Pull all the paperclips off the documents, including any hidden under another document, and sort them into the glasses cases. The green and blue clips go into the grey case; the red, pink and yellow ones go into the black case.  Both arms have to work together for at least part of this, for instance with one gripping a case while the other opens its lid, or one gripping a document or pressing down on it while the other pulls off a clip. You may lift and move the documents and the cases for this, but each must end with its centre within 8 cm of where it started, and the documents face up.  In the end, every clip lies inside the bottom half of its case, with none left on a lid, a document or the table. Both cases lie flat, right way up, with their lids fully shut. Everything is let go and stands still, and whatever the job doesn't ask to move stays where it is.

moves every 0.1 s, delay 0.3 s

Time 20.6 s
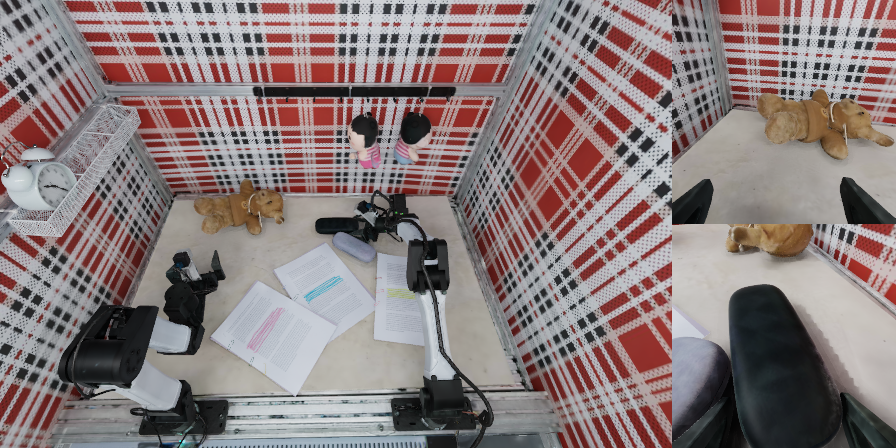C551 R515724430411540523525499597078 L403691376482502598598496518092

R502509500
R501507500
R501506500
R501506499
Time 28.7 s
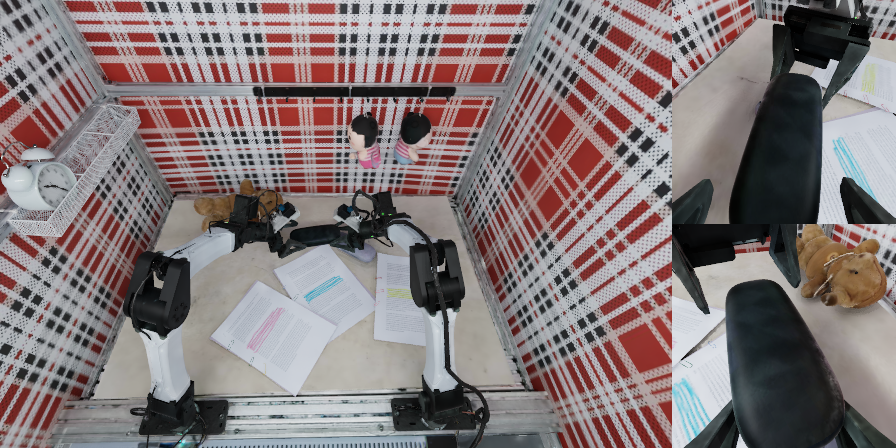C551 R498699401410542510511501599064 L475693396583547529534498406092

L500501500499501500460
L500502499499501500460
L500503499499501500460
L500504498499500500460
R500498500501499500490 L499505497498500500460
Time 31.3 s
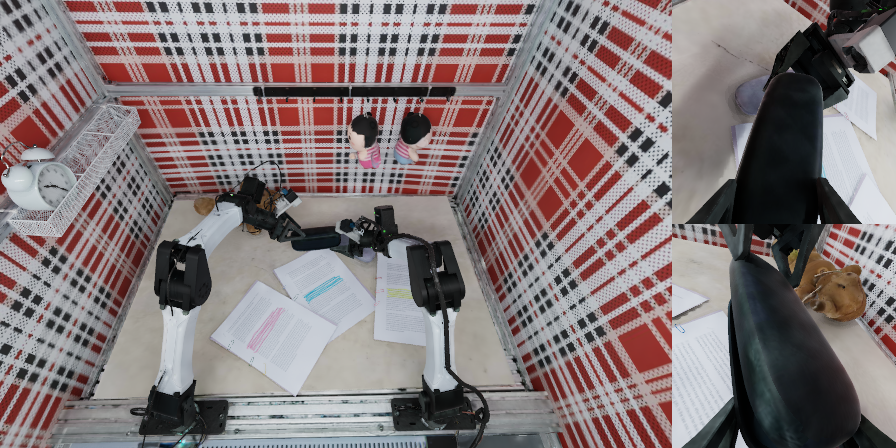C551 R498706402407532520512476596065 L475694399584553505532458415058

R499486501511499499490 L500488492493500493490
R499488502509499500490 L500490493495501494490
R499491502506500500490 L501493494497501496490
R499494502 L502495495
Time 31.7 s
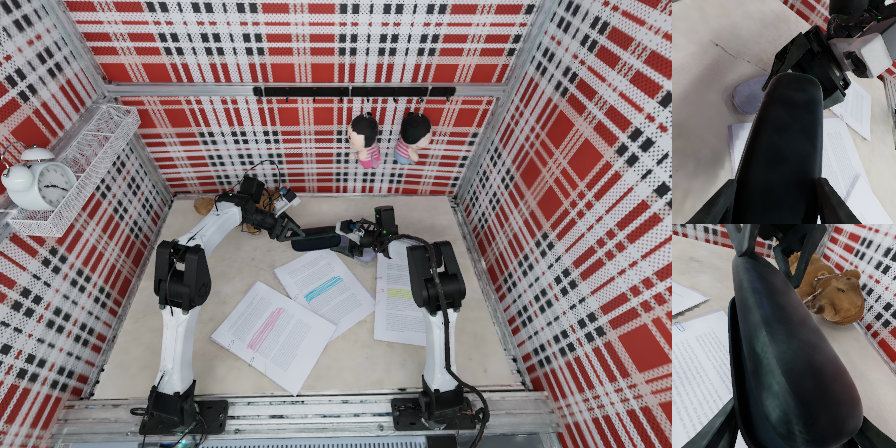C551 R498705402407531520511471595066 L475692399586551504531455417058

R499496502 L502497496
R500497502 L503498496
R499498502 L502498497
R500498502 L501499498
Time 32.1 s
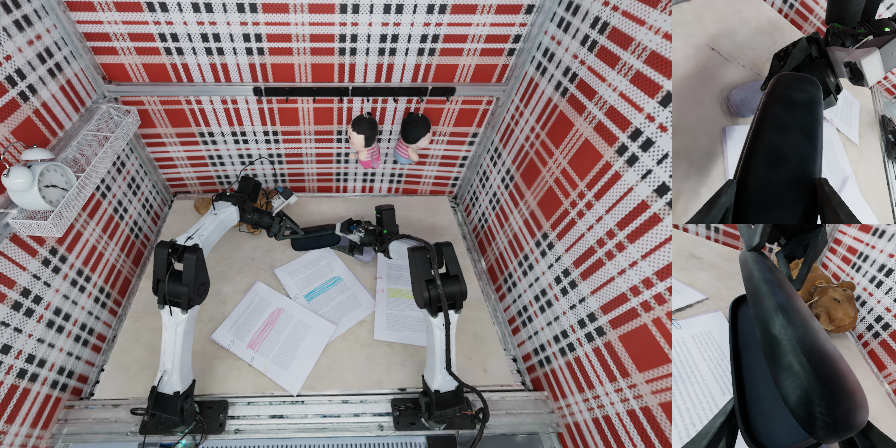C551 R498703402407530521510464593065 L474691398588547503529450418058

R500498502 L500499498
R500498502 L500499498
R500498502 L500499498
R500499501499501500460 L501500498
R500500501498501500460 L502501498
R500500501498501500460 L502502498
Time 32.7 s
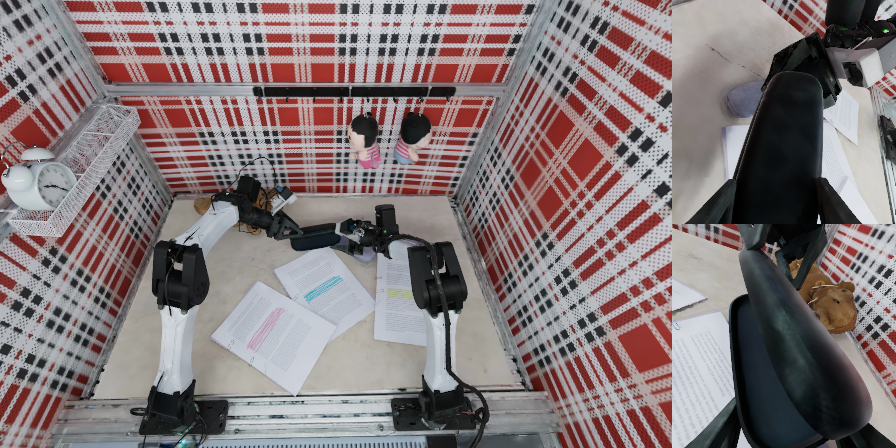C551 R498702402407530522510464593063 L474690398588547503530450419058

L502502499
L502502499
L502502499
L502502499500501501524
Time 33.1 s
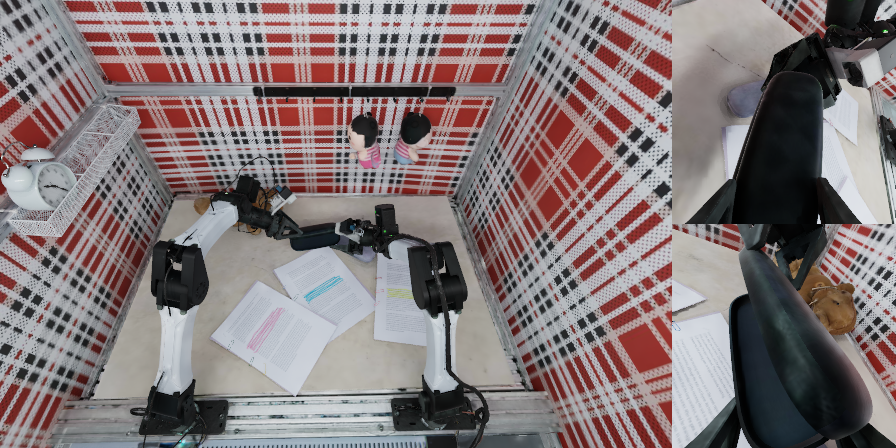C551 R497702402407530521510463593063 L473690398588547503530450419058

L502502499500501501524
L502502499500500501521
L498501504
L498500504
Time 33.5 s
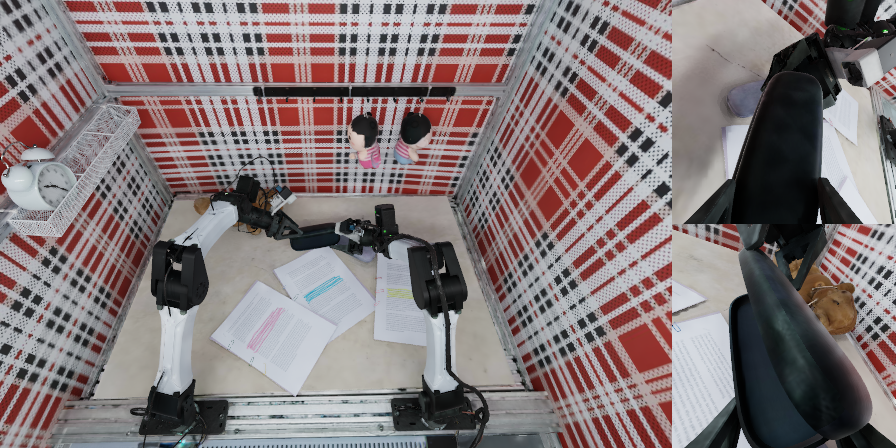C551 R497702402407530522510464593063 L474690397588547502529449419070

L498501503
L497501501501500501500
L496501498501501501500
R500500499 L487501498502501502500
R500501498499499500490 L478501499502500503500
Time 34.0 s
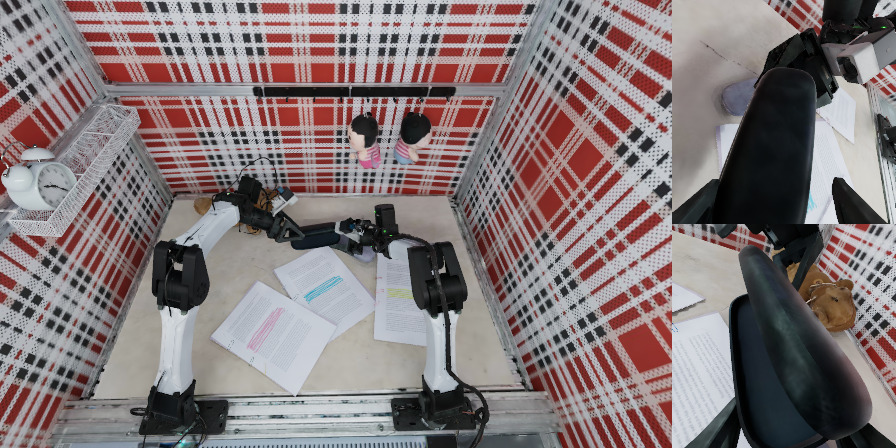C551 R497702403407530523511465593063 L474690397588547501529449419080

R503503500495500501490 L472500501505497506500
R505505501492502501490 L470499503507495509500
R515509512485506501490 L492499493512494514500
R523515522478509501490 L517499485516495517500
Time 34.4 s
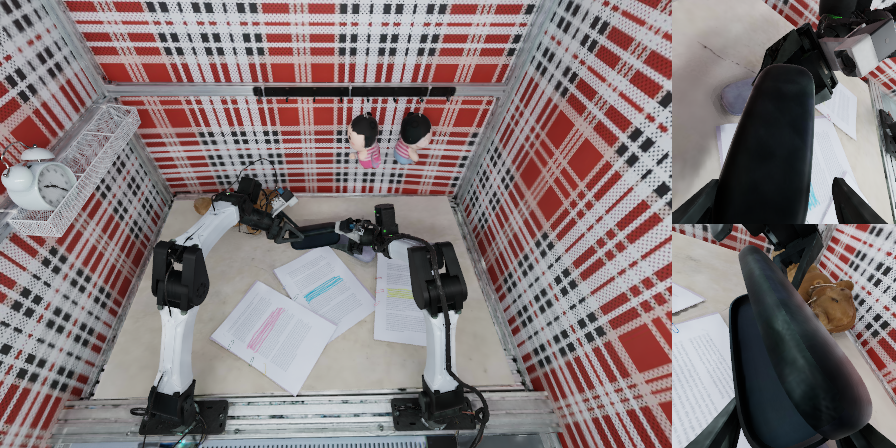C551 R497702402407530522511465593063 L473690396588548501527451417080

R537519539473514502490 L543501472519496517500
R547528550469518502490 L566500463520497514500
R549536551468518503490 L572502466523494510500
R547539549468517504490 L566500478526488506500
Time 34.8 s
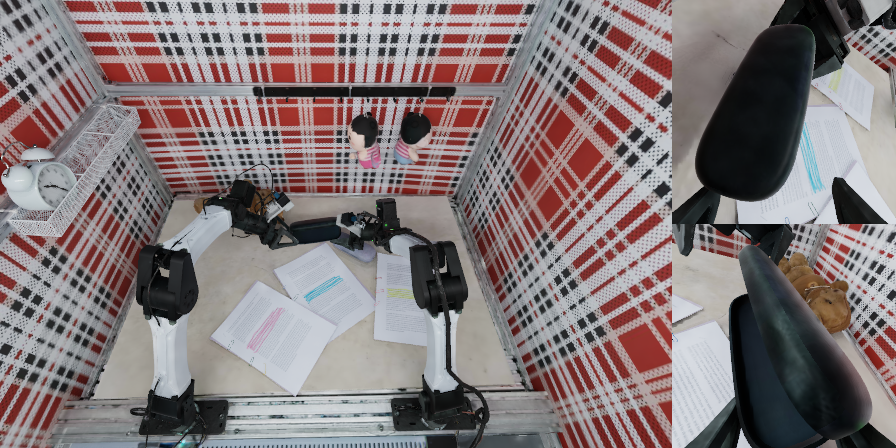C551 R500697407407530523515471595063 L472690390582557507535461415080

R538539544475514504490 L563497485527484500500
R532539540482511503490 L564494487527481495500
R521552523486507502490 L565492484525481489500
R512565510487504502490 L568491479523481484500
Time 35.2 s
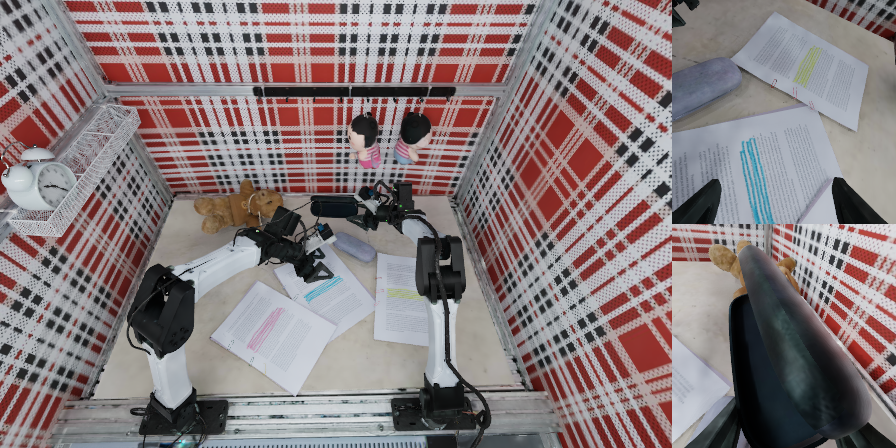C551 R514697428412532535533488594063 L499693366575565509530478407080

R506575498486502502490 L563496476519483483500
R503577496488501501490 L559503474515485483500
R503569495490501501490 L545509485510487486500
R503563493491501501490 L532518494506488491500
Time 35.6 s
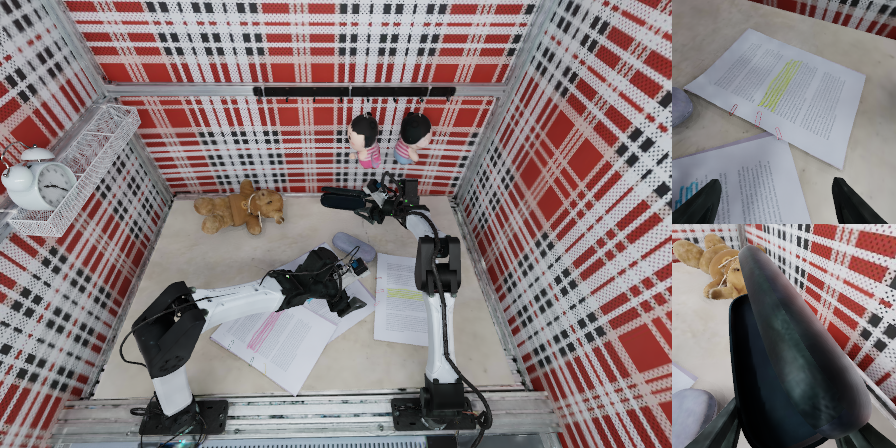C551 R521703438414533539540496592063 L521698348577560523533494406080

R503552493493501501490 L516512509505488494500
R503544493494500501490 L506502521505488494500
R502538493494500501490 L502498524504490495500
R502536493494500501490 L501500522504491496500
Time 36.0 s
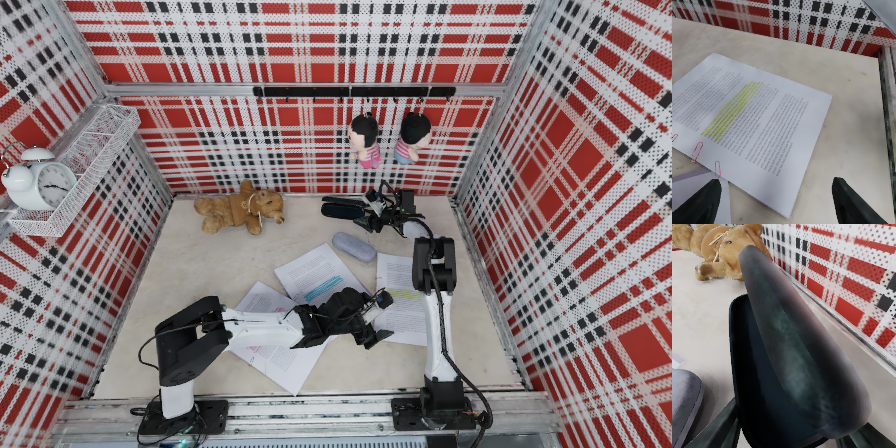C551 R521715438414535538541500591063 L536702332581551527533498405080

R503535493493500501490 L500502520503492497500
R503535492493500501490 L499503520503492497500
R503535492493500501490 L499503518502493498500
R502535492493500501490 L498503513501495499500
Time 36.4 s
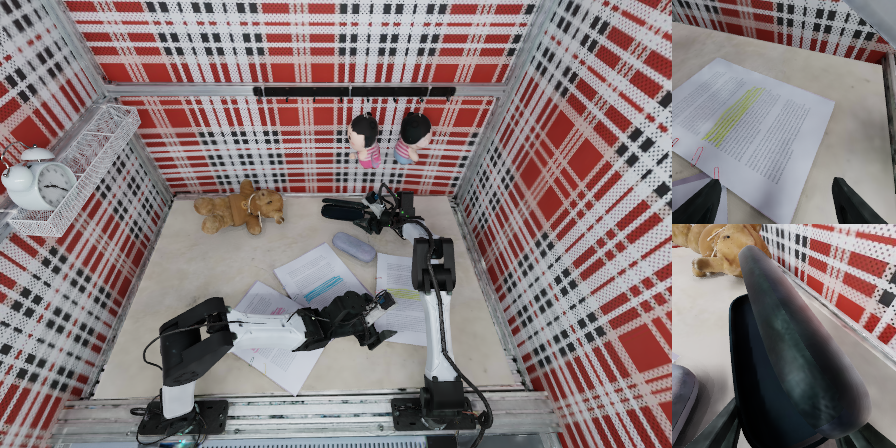C551 R521717438414535539541500591063 L537702333582549530535499406080

R502532492493500501490 L499501507501497499500
R502523493494500501490 L501499502
R502507497
R501503497 L500501498
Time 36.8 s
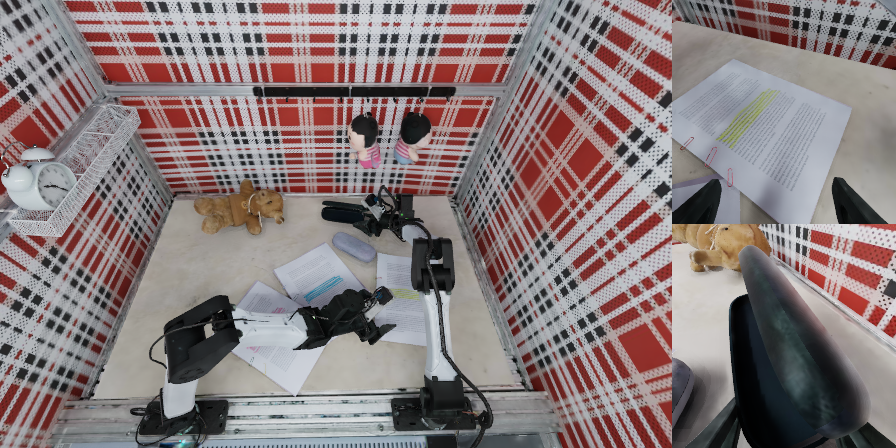C551 R521722437414536538541502591063 L537703338581547536541500409080

R500503497 L500502497
R501503497 L500502498
R501503498 L500502498
R500503498 L500502498
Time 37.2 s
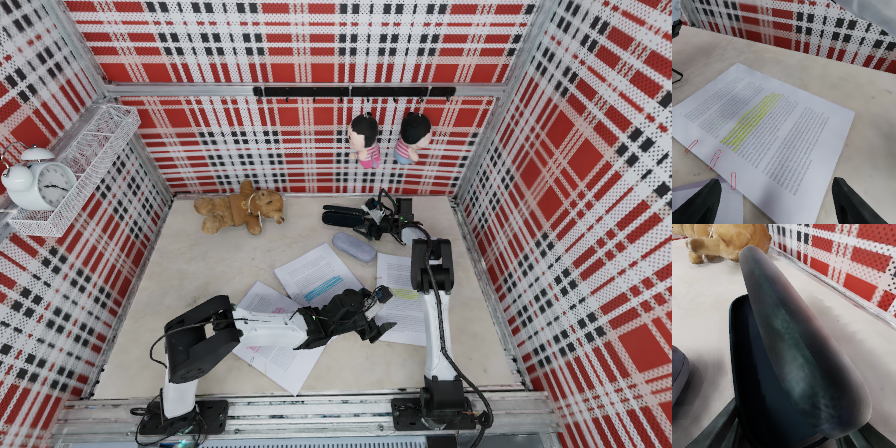C551 R521725436414536537541504591063 L537702339581545538542500409080

R500503498 L500502498
R500504498 L500502498
R500503498 L500502498
R500503498 L500501499
R500503498
R500503498498500500529
R500503498498500500529
R500503499499500499526
R502504500
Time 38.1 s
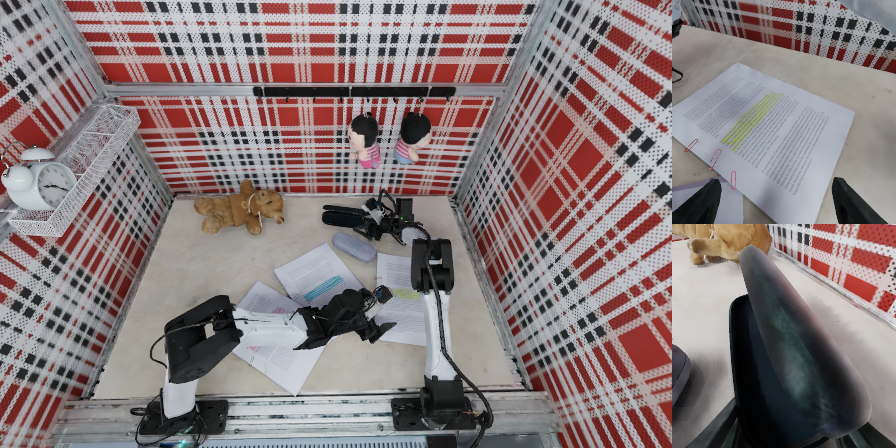C551 R521725436414535537541504591064 L537702339581545538542500409080

R502504501
R502504501
R502504501
R501503501
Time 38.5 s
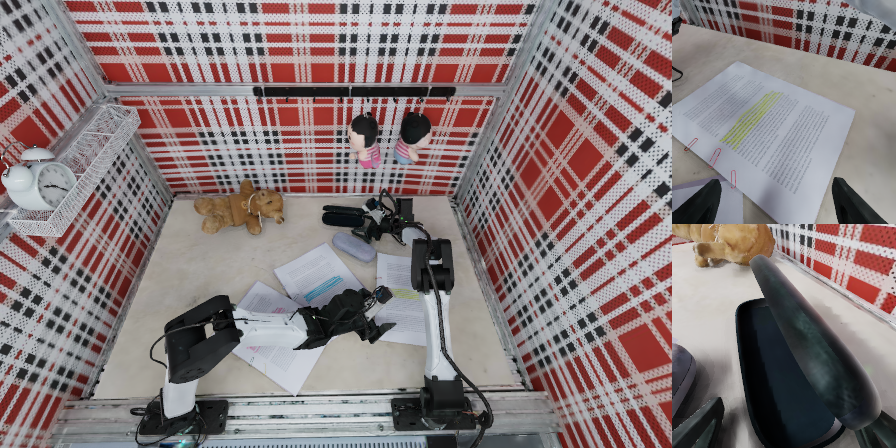C551 R521724436413534536539504592091 L537703339581546537542500409080

R501503501
R501501502
R501500503
R502498503498500500500
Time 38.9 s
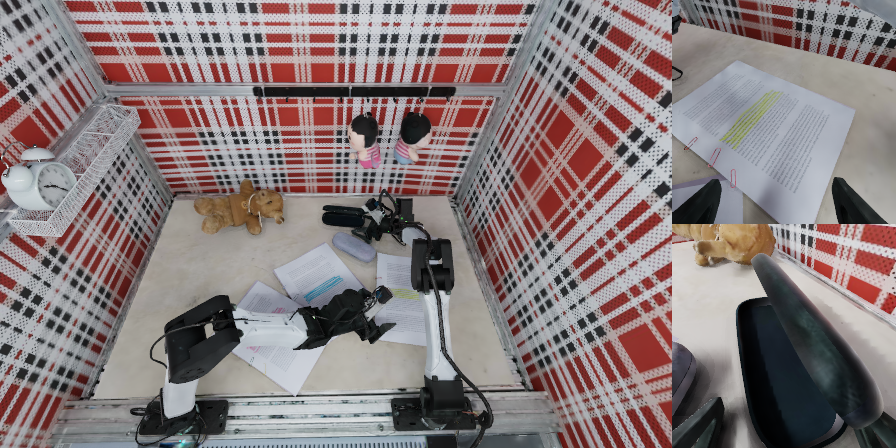C551 R521724436413535536539504592091 L537703339580546537542500409080

R502496502
R508494500499498501500
R514492498
R525486496497500501500
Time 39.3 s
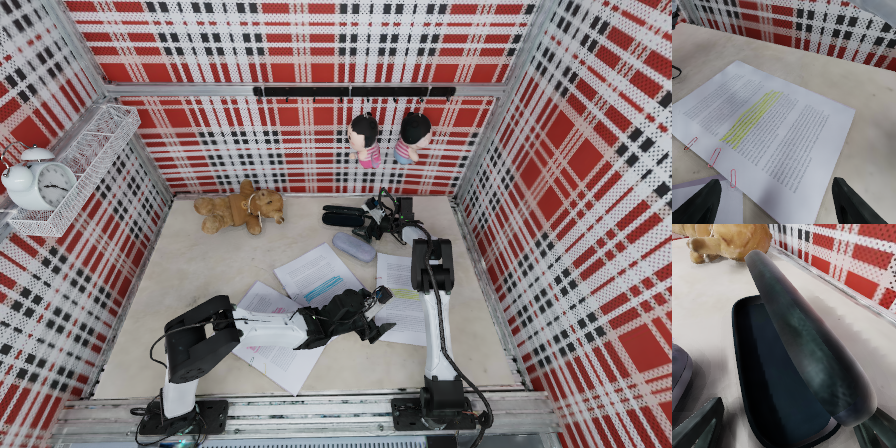C551 R521725436414537536541506591091 L537703339580546537542500409080

R533481495495501501500
R535469489484508502500
R535458483475514502500
R525440475464521503500
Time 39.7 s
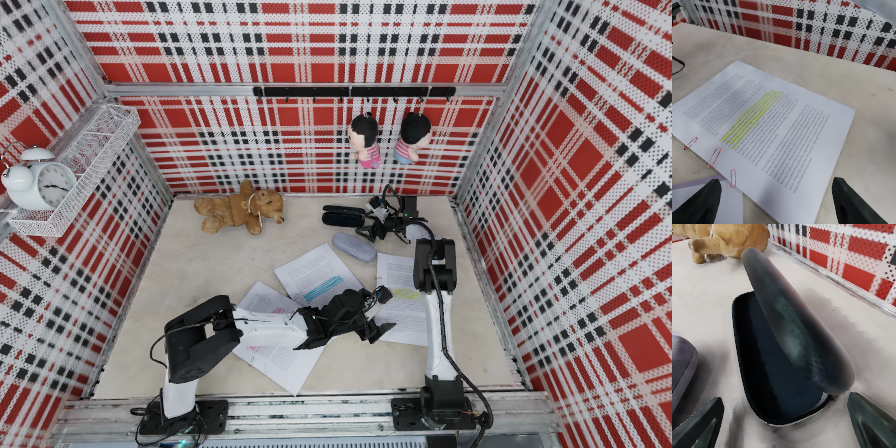C551 R526724435415539534541511590091 L537703339580546537542500409080

R514423470458526503500
R503415468457531503500 L500501500500500501500
R499412467459535502500 L500504500499500502500
R497426464458539501500 L514506502499501503500
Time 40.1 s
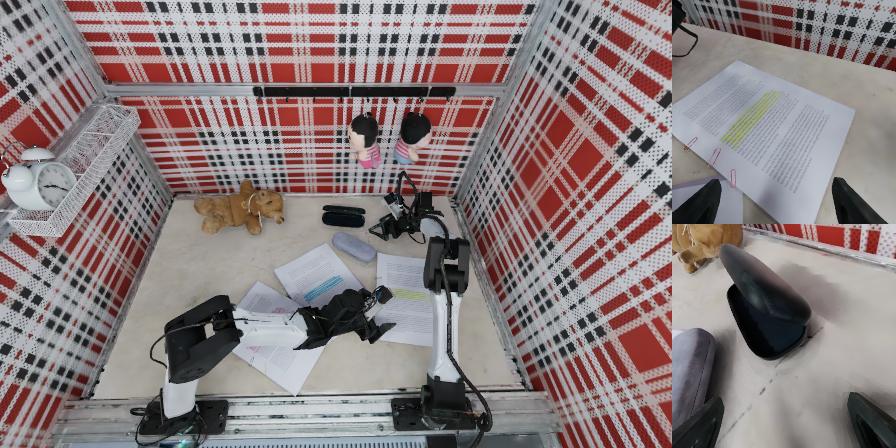C551 R538720429421551533556540573091 L537703339580546537542500409080

R493443459456542500500 L528508505499501503500
R493457462459545499500 L550510511499502501500
R496463468462548497500 L564514512499503501500
R498470470467552495500 L565522512500503501500
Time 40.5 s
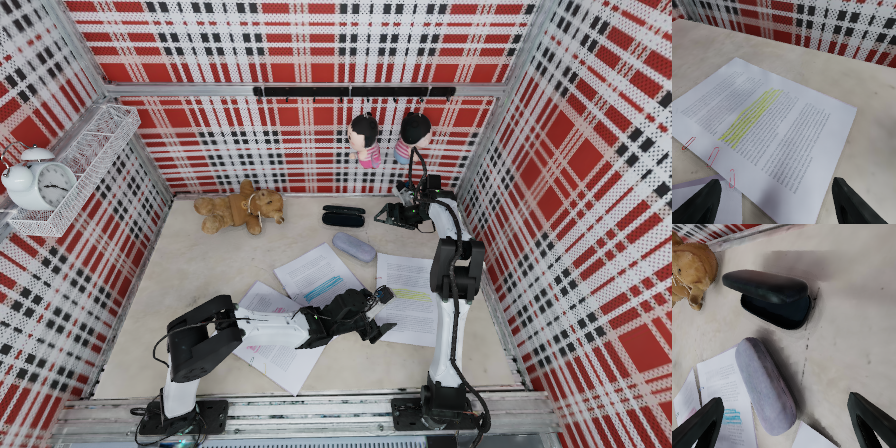C551 R542701418434569530575563522091 L539704340580548537542500409080

R499475470471554493500 L558529511
R497480472477556490500 L545533510499501502500
R496486474481558489500 L537533511
R495501478486558488500 L529528510500501501500
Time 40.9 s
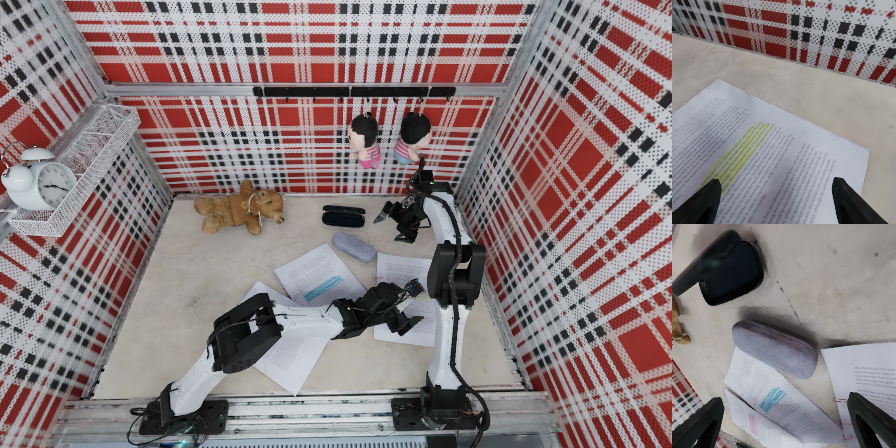C551 R542699405452586518574550456091 L560708345581546536540500408080

R496512481490559487500 L524523509500501500500
R494528479493552485500 L516519505
R492537479496545484500 L511515504500500499500
R490530486500532488500 L505515502
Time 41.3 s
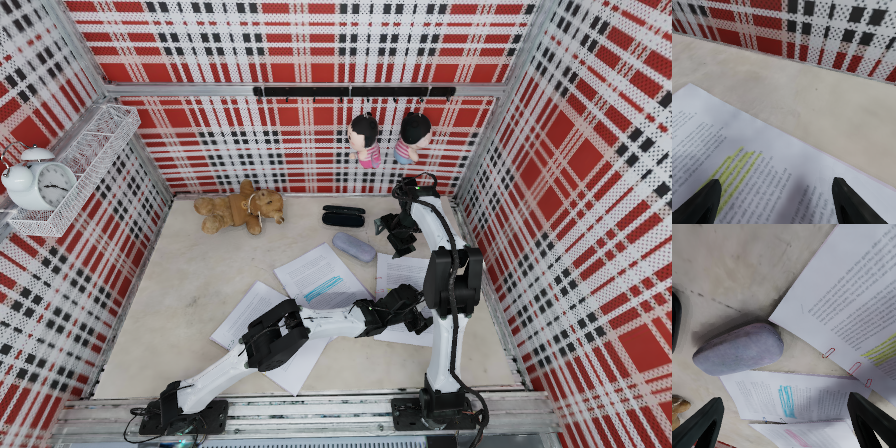C551 R541703390476597507544517412091 L573718350581546535539500408080

R490518496505522492500 L503514501
R492501513510513497500 L502512500
R493494518512507499500 L502508500501500499500
R492489521512503501500 L501508500
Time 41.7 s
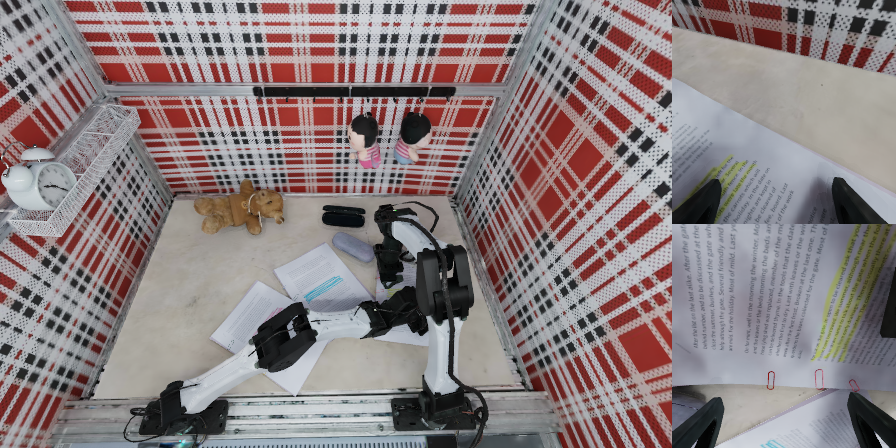C551 R541719375497600492507492401091 L576724351581547535539500408080

R491489519512500502500 L500508500
R490489518511499503500 L500508499
R489489518511498503500 L500508499
R490488516510498503500 L500508499
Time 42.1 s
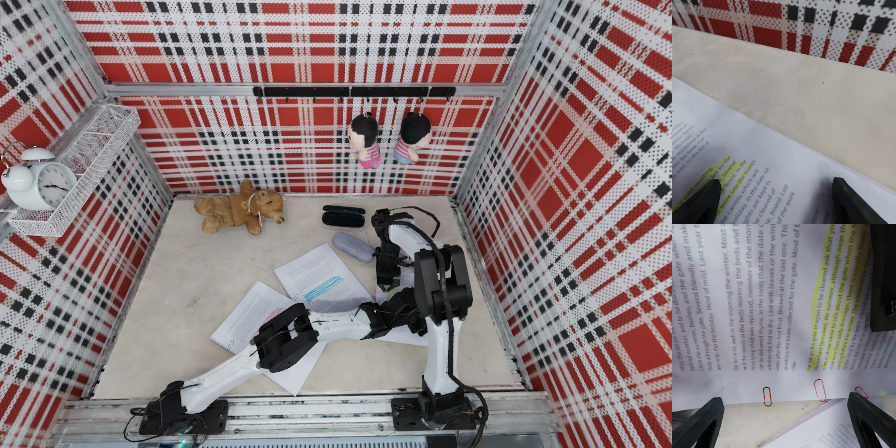C551 R541721374501600492496492400091 L576725351582546535539500408080

R493488512508499503500 L500508499
R496490508505499502500 L500508499
R498494504 L499508499
L498508498
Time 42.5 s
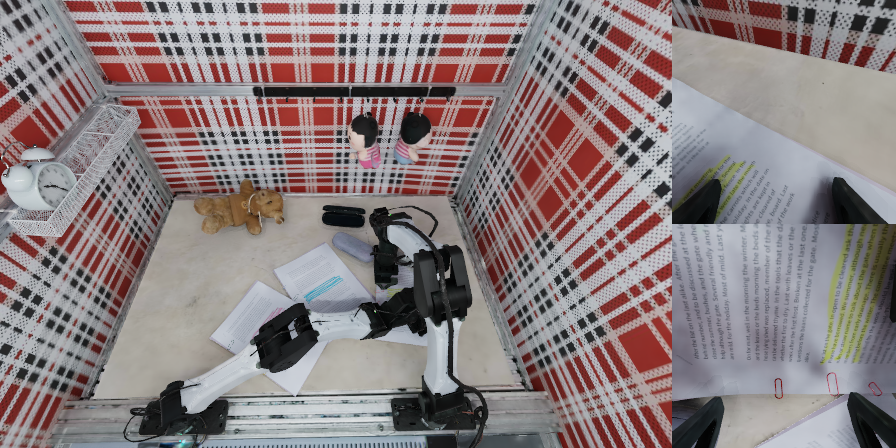C551 R539721377500600498497498400091 L576725351582545535539500408080

L498508498
L498507498
L498507498
L498507498
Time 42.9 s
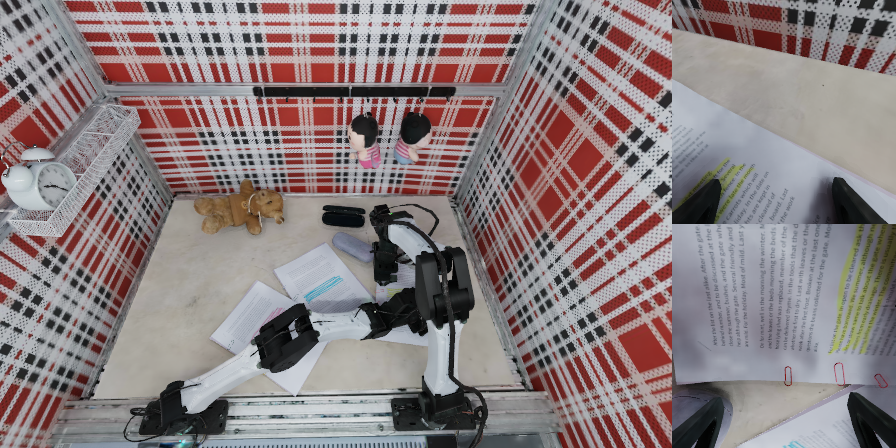C551 R539719378499600502498502400091 L577725351582544535539500408080

L498507498
L498507498
R501502499 L498507498
R501502498 L498507498
R501502498 L498507499
R500504500500499500460 L498508499
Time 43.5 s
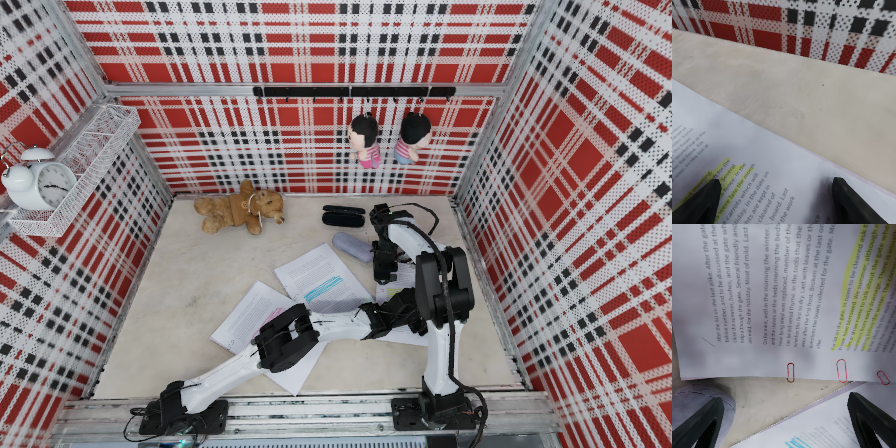C551 R539718379498600502498502400091 L577725351582544535539500408080

R499506501501499500460 L498510499
R498510500501498500460 L498511499
R497513498500497500473 L498512499
R497516497500497500482 L497512499
R497517497500497500495 L497512499
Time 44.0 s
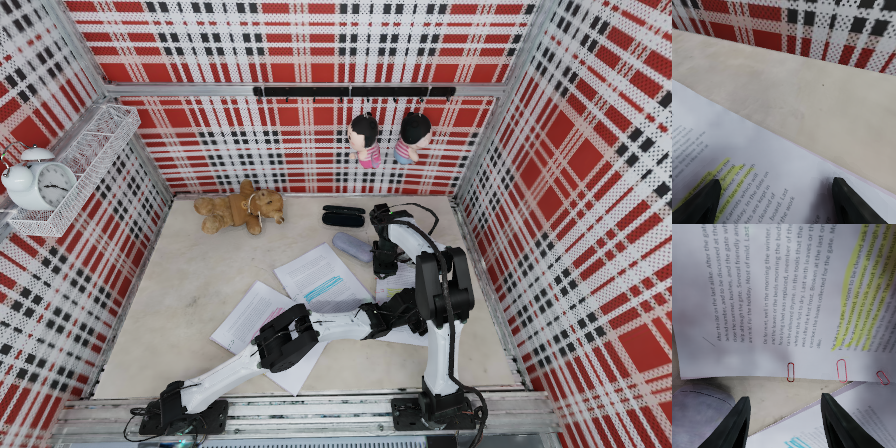C551 R538718379498600503498503400048 L577725351583544535539500408080

R497519498 L497512499498500503500
R498520499 L497512499498500503500
R499522498 L496512499498500503500
R499525497 L496512500499500503500
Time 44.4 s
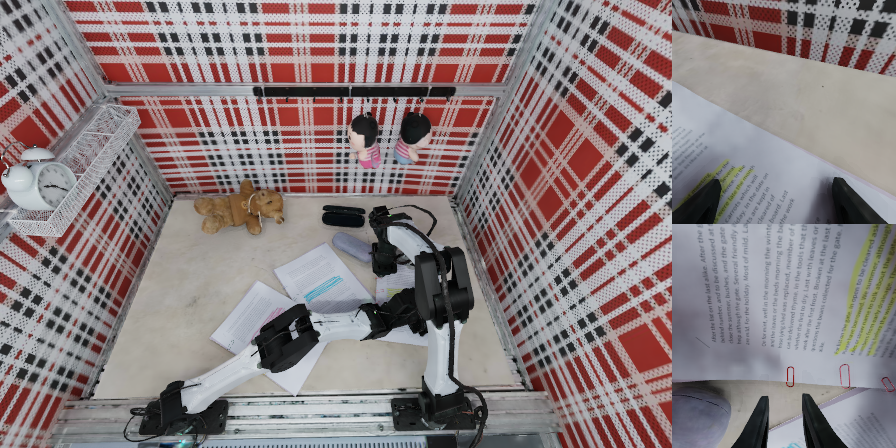C551 R538720379498600503500503400026 L577725351583543536539500408080

R500525496498500499500 L496512499499500503500
R500524496 L496512499499500503500
R500520497 L496511499499500503500
R500517497 L497510499
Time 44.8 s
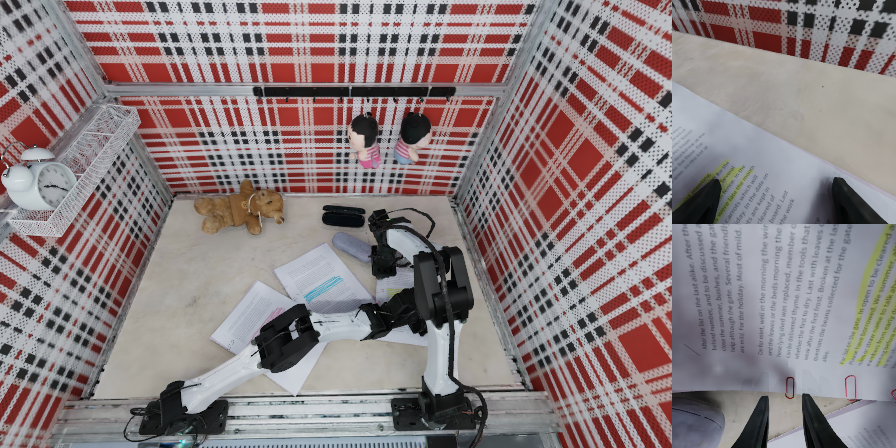C551 R538724378498600504501504400026 L577725351583543536539500408080

R500514497 L497510500
R500513497 L497510499
R500512496 L497509499
R500512496 L497509499
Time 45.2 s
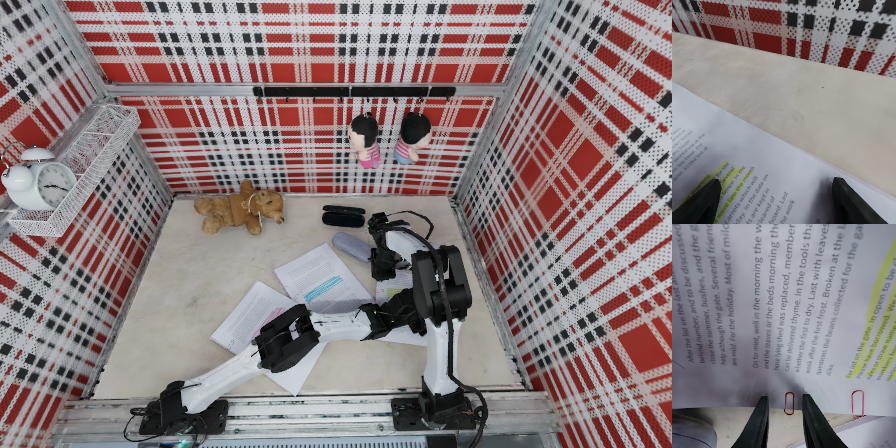C551 R538727378498600503501503400026 L577725351583543536539500408080

R500512496 L497509499
R500510496 L497509499
R500510496 L497509499
R500510496 L497509499
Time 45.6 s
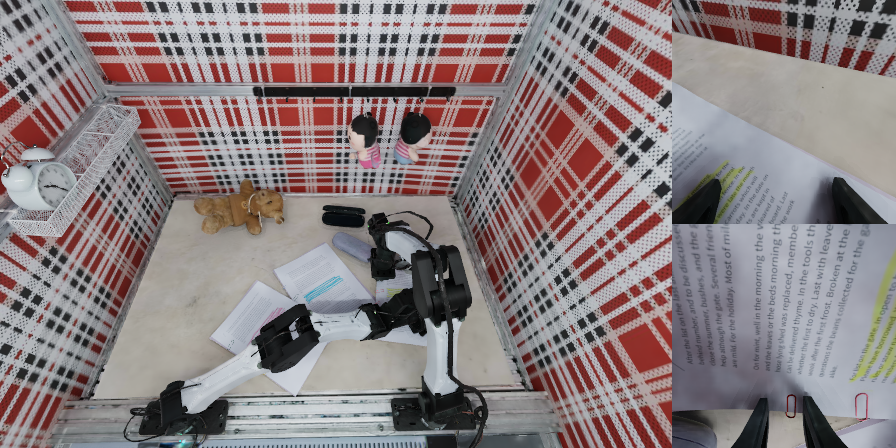C551 R538727379498600504501504400026 L577725351583543536539500408080

R500509496 L497509499
R500509496 L497509500
R500509496 L497509500
R500509496 L497509499
R500509496 L497509499
R500509496 L497509499
R500509496 L497509500
R500509496 L497509499
R500509496497500500495 L497510499
R500509496497500500495 L497511499
R500508497498500500495 L497512499
R500508498498500500495 L497513499
R500508499498500500495 L497514499499500503500
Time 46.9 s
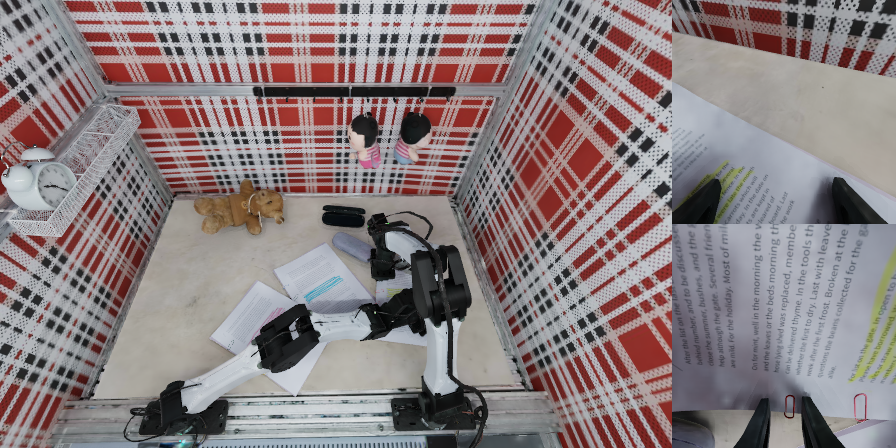C551 R538727378499600503501503400023 L577725351583542536539500408080

R500507499499500500495 L497513499499500503500
R500506500499500500495 L497514499498500503500
R501504501500500500495 L497514498498500503500
R499501503501500501495 L496513498498500503500
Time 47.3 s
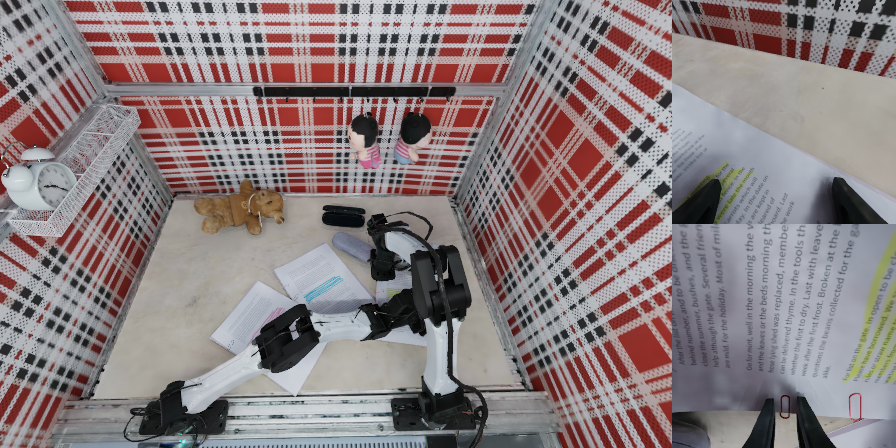C551 R538727377499600502501502400017 L577725352583542536539500408080

R498497505502500503495 L496514498498500504500
R496495507503500504495 L496513498498500504500
R494494507503499506495 L496513498498500504500
R492495506504499506495 L496513498498500504500
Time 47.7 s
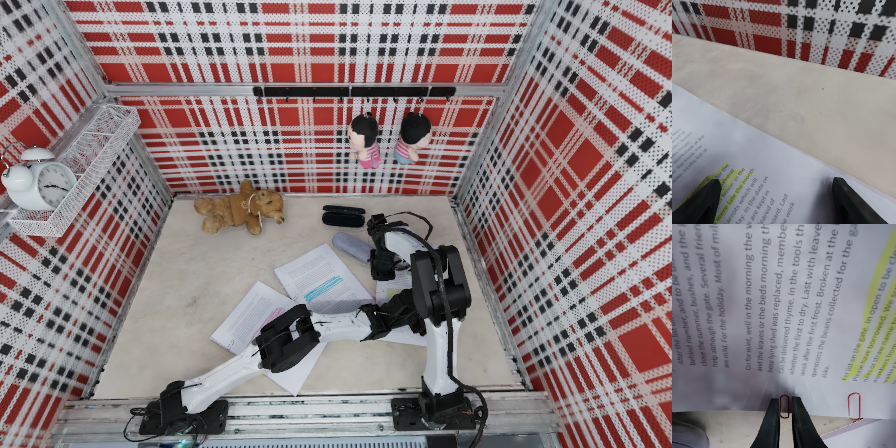C551 R538727378499600503502503400009 L577725352584541536539500408080

R489496506504499507495 L496514498498500504500
R486496505503500507509 L496514498498500504500
R482497505503500508500 L496514498498500504500
R478498505503500507500 L496513498498500504500
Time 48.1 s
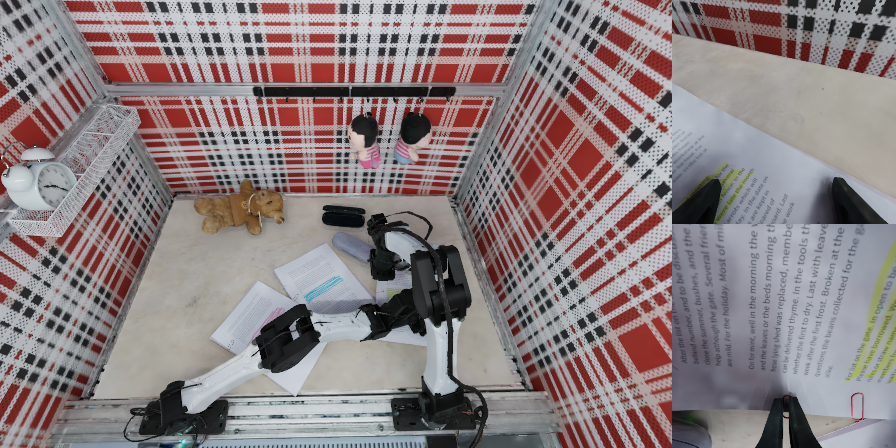C551 R538727378498600503502503400007 L577725352584541536539500408080

R475498505502499507500 L496513498498500504500
R471498505502499507500 L496514498498500504500
R468498505502499508500 L496514498498500504500
R472497507502499507500 L496513498498500504500
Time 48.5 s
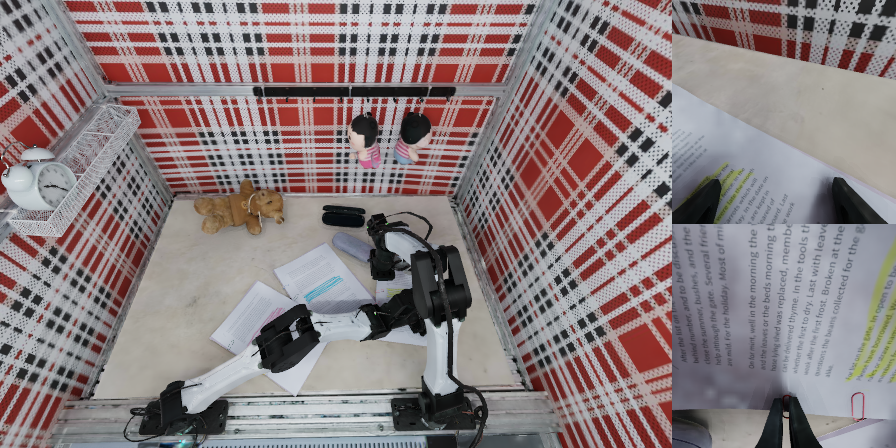C551 R537727378499600504502504400007 L577725352584541536539500408080

R481494508502501505500 L496513498498500504500
R488492508501502504500 L496513498498500504500
R491491507501502503500 L496514498498500504500
R494491506501502503500 L496514498498500504500
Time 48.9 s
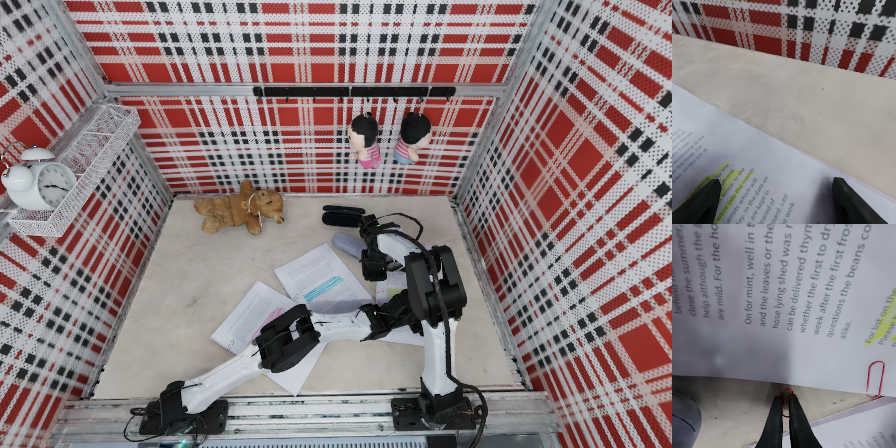C551 R530728378494600505505505400007 L577725352584541536539500408080

R496491505 L496513498498500504500
R497491504 L496514498498500504500
R497491504 L496514498498500504500
R497491504 L496514498498500504500
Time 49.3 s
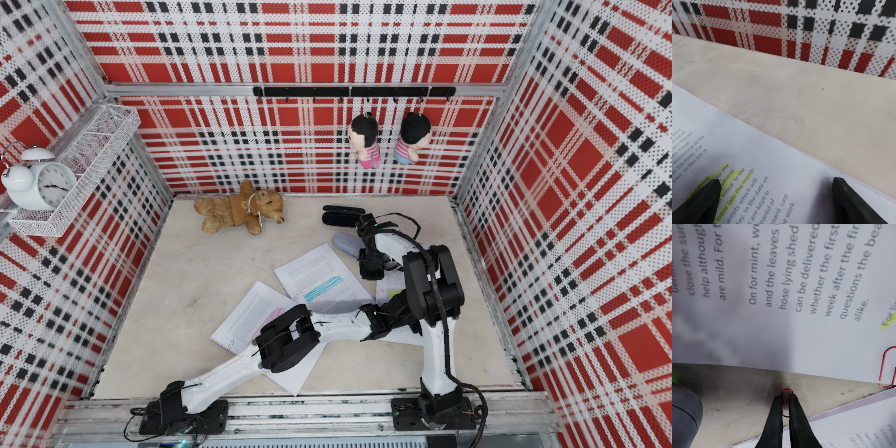C551 R528728379492600505504505400007 L578725352584541536539500408080

R498492504 L496514498498500504500
R499494503 L496514498498500504500
R500496500 L496514498498500504500
R501497499 L496514498498500504500
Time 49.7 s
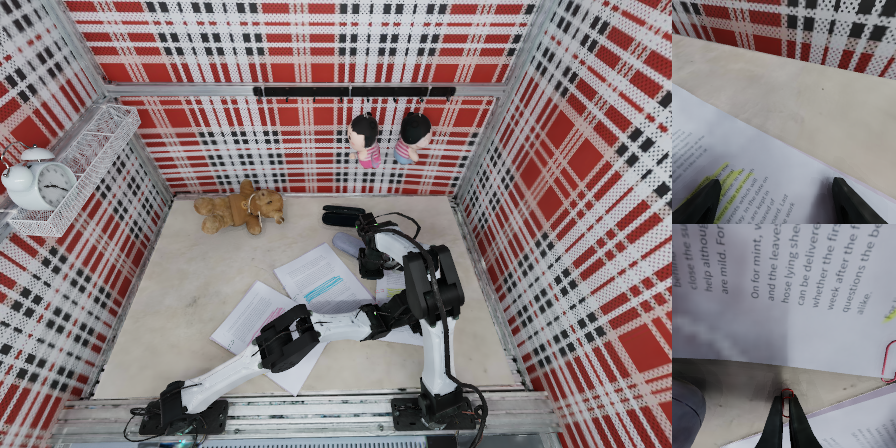C551 R527727379491599506503506400007 L578725352584541536539500408080

R501498500 L496514498498500504500
R501498500 L496514498498500504500
R500498501 L496514498498500504500
R500498501 L496514498498500504500
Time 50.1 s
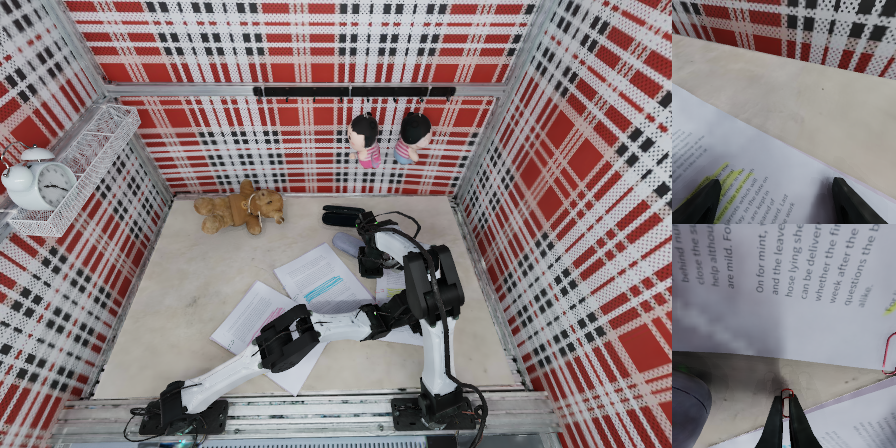C551 R527726380491599505503506400007 L578725352584541536539500408080

R500498501 L496513498498500504500
R500498501 L496514498498500504500
R500498501 L496514498498500504500
R500498501 L496514498498500504500
R500498501 L496513498498500504500
R502493502502496498500 L496513498498500504500
R505487503503493497500 L496514498498500504500
R505475509510483493500 L496514498498500504500
R505464515517474490500 L496513498498500504500
R502456519525463484500 L496514498498500504500
R498455523529454480500 L496513498498500504500
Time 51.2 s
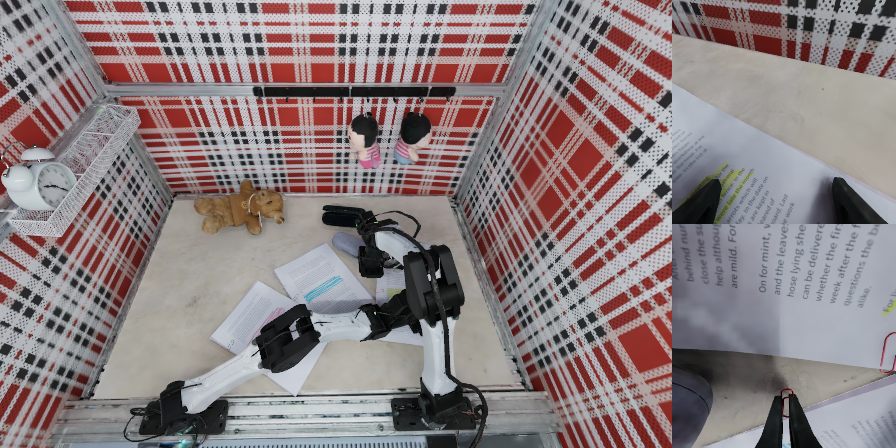C551 R527725380492599506505506400007 L578725352584541536539500408080

R494462532531449474500 L496514498498500504500
R491468542532448469500 L496514498498500504500
R487474556531450465500 L496514498498500504500
R483474564531452462500 L496514498498500504500
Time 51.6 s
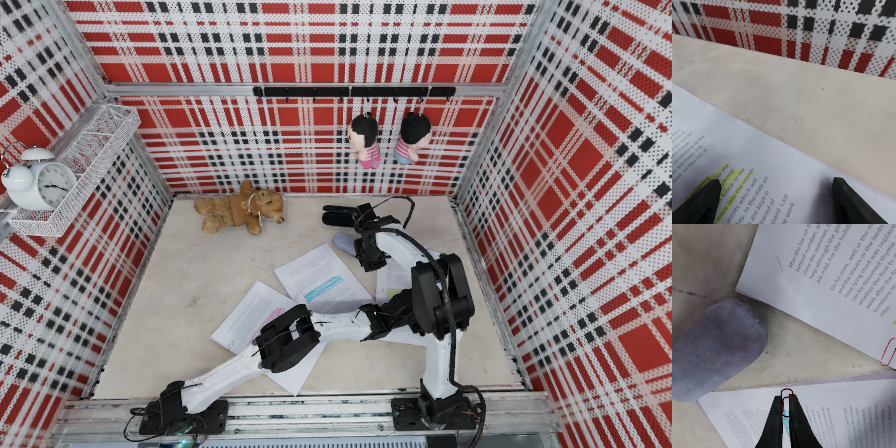C551 R526712384497597526539525412007 L578725352584541536539500408080

R478475575529458462500 L496513498498500504500
R474480584527463463500 L496513498498500504500
R472489585523472468500 L496514498498500504500
R473494580520478473500 L496514498498500504500
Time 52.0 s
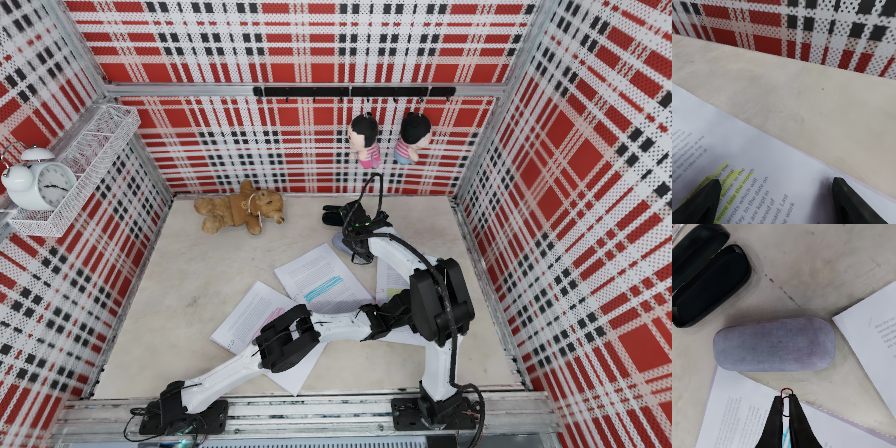C551 R521703397504585552582527450007 L578725352584541536539500408080

R479500564516486481500 L496514498498500504500
R485504549513490487500 L496514498498500504500
R492511532509494492500 L496514498498500504500
R496516525507497495500 L496514498498500504500
